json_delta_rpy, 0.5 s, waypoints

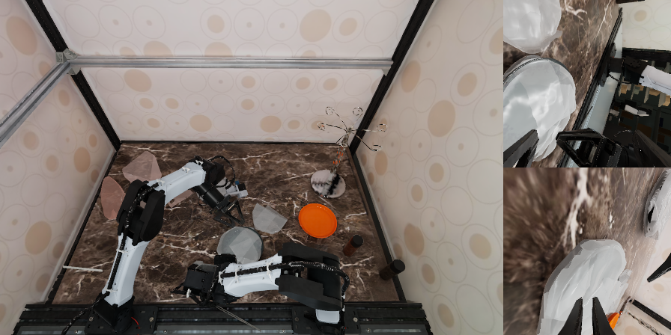R 175 -2 48, 72 -2 -69, 69 5 72, 8. L 271 -27 117, -56 -68 -47, -30 -36 88, 94. Camera -114 -64 893, 63 -2 -78, 0 -100 2

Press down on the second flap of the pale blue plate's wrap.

{"right": {"position": {"x": 7.7, "y": 9.6, "z": 16.7}, "rotation": {"roll": 2.4, "pitch": -3.0, "yaw": -0.8}, "grip": 0.07}, "left": {"grip": 0.96}}
